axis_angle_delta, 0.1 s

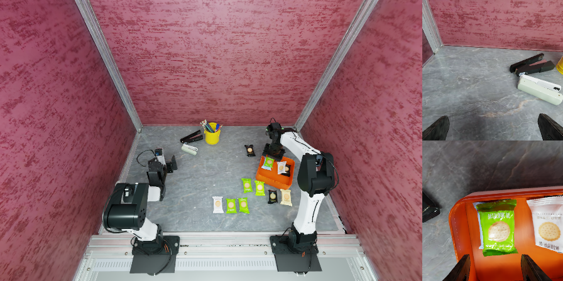R 417 -278 82, 13 -9 -99, -47 -88 2, 52. L 397 315 115, 96 5 -28, 7 -100 5, 92. Camera -131 74 893, 64 -1 -77, -1 -100 1

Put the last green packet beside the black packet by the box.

right position: 0.4 -0.3 0.7; rotation: -0.24 -0.97 0.03 4.0; gripper: 5.2
left position: 0.0 0.0 0.0; gripper: 9.2
